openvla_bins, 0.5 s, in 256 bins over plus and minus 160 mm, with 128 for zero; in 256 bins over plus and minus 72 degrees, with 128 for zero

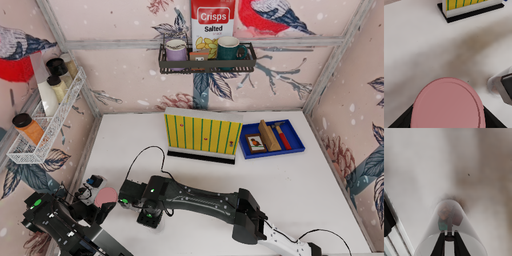R -146 314 787, -20 58 79, 27 -74 62, 13. L -298 245 765, 42 -6 91, 84 41 -36, 74. Camera 888, -1 -65 -76

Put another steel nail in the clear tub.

128 128 128 128 128 128 0 128 128 128 128 128 128 159
